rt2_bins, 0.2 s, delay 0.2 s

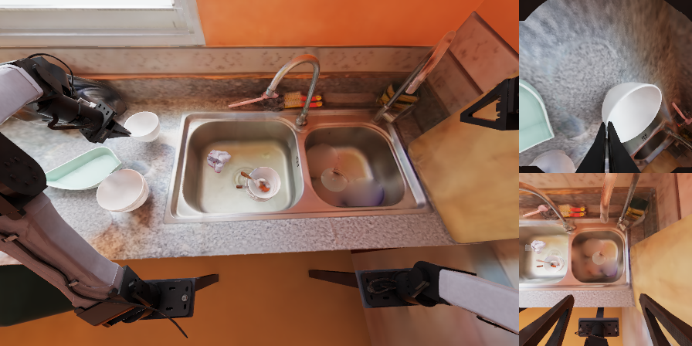R 273 -353 515, 50 0 -87, 0 -100 0, 92. L 446 442 268, 28 -27 -92, 68 -62 38, 4. Camera 62 56 748, 44 -4 -90, -4 -100 2

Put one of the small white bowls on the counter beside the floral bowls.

0 128 128 128 128 128 128 0 128 128 128 128 128 128 255
